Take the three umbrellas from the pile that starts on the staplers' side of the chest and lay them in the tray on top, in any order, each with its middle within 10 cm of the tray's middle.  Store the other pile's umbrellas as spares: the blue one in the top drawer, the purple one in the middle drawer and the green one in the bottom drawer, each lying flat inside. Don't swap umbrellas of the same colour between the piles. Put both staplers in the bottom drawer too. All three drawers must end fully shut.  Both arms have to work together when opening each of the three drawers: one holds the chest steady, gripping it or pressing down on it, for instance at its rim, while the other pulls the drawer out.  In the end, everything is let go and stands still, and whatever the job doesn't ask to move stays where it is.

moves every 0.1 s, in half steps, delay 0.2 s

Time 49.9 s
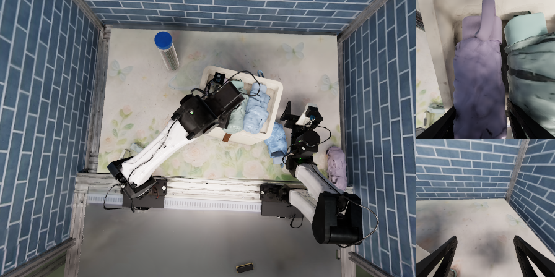C583 R592700309520522595598495480092 L506671291512593534596497473069

R484494480453508511500 L488396477522514480500
R485488473451510511492 L493392476527524485500
R484482466449510510492 L495400475530534492500
R484474458449512510487 L494434470527540507500
R487468451447512508491 L492462470525542519500
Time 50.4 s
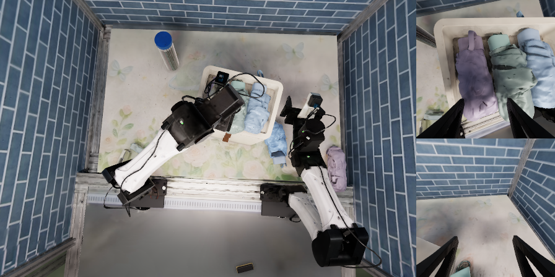C583 R586688310519540589598497480084 L510658287527587542592490462069

R489462441447512508487 L487476471524542525500
R491460435445514507491 L485482473523542527500
R495486442454512505495 L475482485520530522500
R489492445452512507490 L473484484520528522500
R483492442449512508490 L471488482520530524500
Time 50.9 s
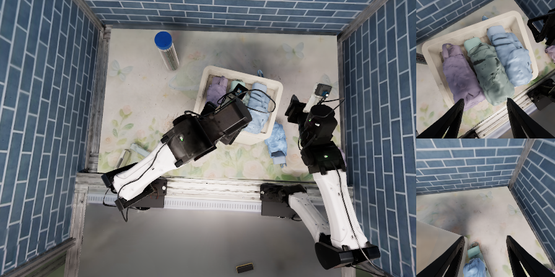C583 R581672305519559579597499478067 L515656281531585542578502438069

R483486454458510506495 L471488484518524522500
R472474458462510509491 L471488480518528522500
R464478456455510509491 L469486482518530524500
R466484465460510506495 L468486485516526522500
R457490471462508507494 L469486484518526522500
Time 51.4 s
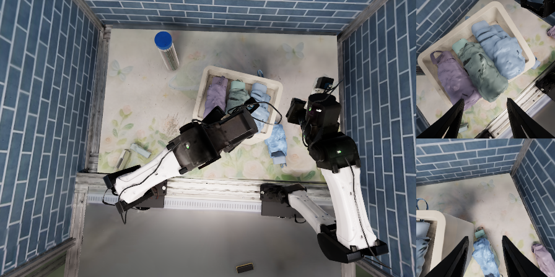C583 R575666300516574565597500476052 L516657277531585543566513426069

R447500469462508507494 L467488483518528524500
R447498479466506507500 L464490485516526524500
R444508487470504506500 L465492483518530524500
R445520489473504503500 L464494478519534528500
R458524487480502500500 L466494475520540531500
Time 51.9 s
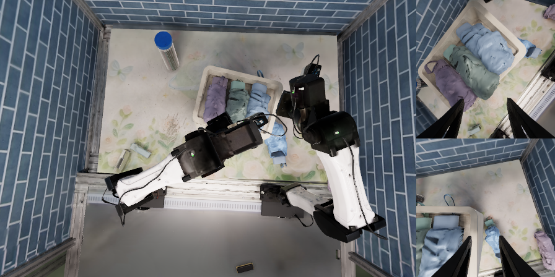C583 R562661300511585552597502476044 L517658273531585542549524416069

R476526485484502499500 L470490476523544529500
R499518484488504498500 L467492479522544531500
R505512485490504498500 L467492483522544531500
R507512487490504498500 L468490485521544529495
R507510487493504496500 L468494485520544531495
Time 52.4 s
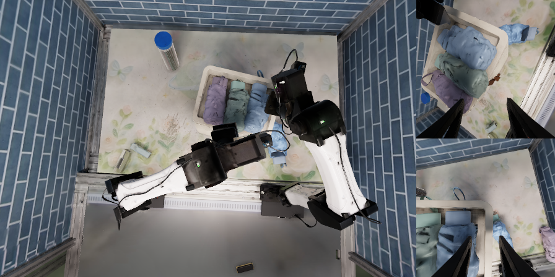C583 R555663300510589546597501477044 L518660267529586542520537409069

R506510489493504496500 L468496487520544531495
R506510491493504496500 L468496487520546531500
R506510491493502496500 L467498489520546531500
R506510491493502496500 L467496491520546531500
R506510491493502496500 L469498494520544531500
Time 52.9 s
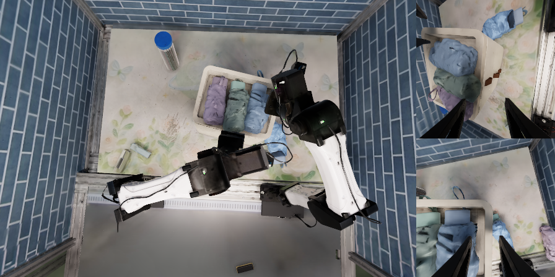C583 R555663300510589545597502476044 L518663263527587540487545412063

R506510491493502496500 L468500496520544531500
R506510491493502496500 L468504498520544533500
R506510491493502496500 L467504500520544533500
R505508493495502497500 L467504502520544533495
R505506495 L469508504520542535495
